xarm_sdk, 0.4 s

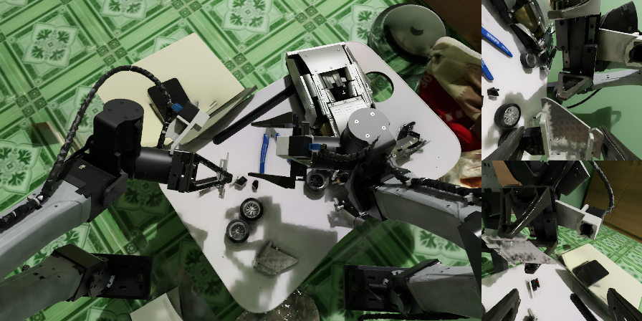R 234 -10 155, 5 99 -11, 98 -3 22, 85. L 184 50 155, -7 -96 -27, -26 -24 93, 74. Camera 59 -3 728, 26 4 -97, 4 -100 -2
right.set_servo_cartesian([234.0, -9.6, 154.6, 115.7, -75.9, 152.1])
right.set_gripper_position(778)
left.set_servo_cartesian([183.6, 50.2, 154.6, 105.9, -13.6, -8.0])
left.set_gripper_position(671)

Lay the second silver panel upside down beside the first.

right.set_servo_cartesian([236.3, -17.8, 134.8, 161.1, -70.6, 103.8])
right.set_gripper_position(787)
left.set_servo_cartesian([132.1, 48.4, 115.7, 128.0, -12.5, -19.1])
left.set_gripper_position(628)
